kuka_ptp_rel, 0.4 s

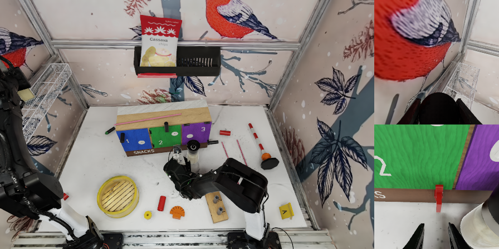R joints 56 111 47 30 42 23, 345 -3 66, 90 12 -43, 14 -99 1, 29. L joints 30 99 120 -35 0 0, 437 554 474, 83 50 -25, 51 -86 -1, 43. Camera -116 -31 883, 63 -2 -77, -1 -100 2

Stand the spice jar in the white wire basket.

R: PTP_REL {A1 -0.10, A2 0.10, A3 0.00, A4 0.17, A5 -0.06, A6 -0.07}
R: GRIP(28.1)
L: PTP_REL {A1 -0.07, A2 0.09, A3 0.11, A4 -0.10, A5 -0.06, A6 -0.07}
L: GRIP(0.0)
